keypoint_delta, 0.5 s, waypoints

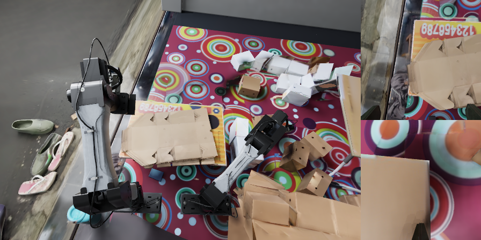R 548 988 508, 46 85 24, 14 20 -97, 0. L -207 560 397, -1 87 48, 100 3 -3, 92. Camera 1067, 2 85 52, 100 -2 0

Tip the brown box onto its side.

R499514481488507500488507500 L500500500
